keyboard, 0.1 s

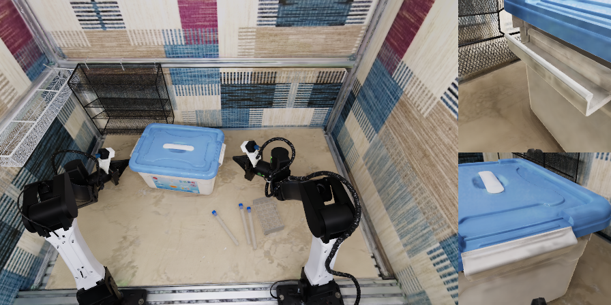R 24 723 560, -85 14 51, 52 -1 86, 0. L -415 779 587, 65 16 75, 76 -1 -65, 0. Camera 886, 0 77 63, 100 0 0

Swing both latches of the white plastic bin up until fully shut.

L> d1 f1 w3 e1
